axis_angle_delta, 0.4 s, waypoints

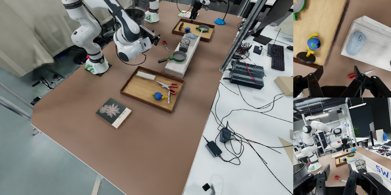R 441 -300 347, 10 99 -6, 96 -11 -25, 50. L 530 310 206, -19 -11 -98, 42 -91 2, 82. Camera 839 -1129 866, -29 49 -82, 87 49 -1

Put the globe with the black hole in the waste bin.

right position: 0.0 0.0 0.0; gripper: 5.0
left position: -0.8 13.5 -9.3; rotation: -0.13 0.57 -0.81 15.5; gripper: 8.2
